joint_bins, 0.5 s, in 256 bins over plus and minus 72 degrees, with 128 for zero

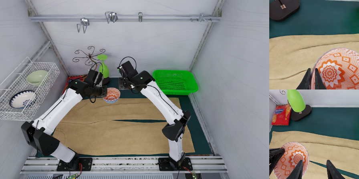R joints 44 110 131 -68 12 32, 369 5 328, 62 31 -72, 22 -95 -23, 43. L joints -27 90 94 -59 -7 -23, 361 144 256, 56 -15 -81, -8 -99 13, 9. Camera -142 -52 867, 65 -1 -76, 0 -100 1

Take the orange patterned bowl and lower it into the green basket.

129 132 134 126 128 129 121 127 130 129 129 129 128 0
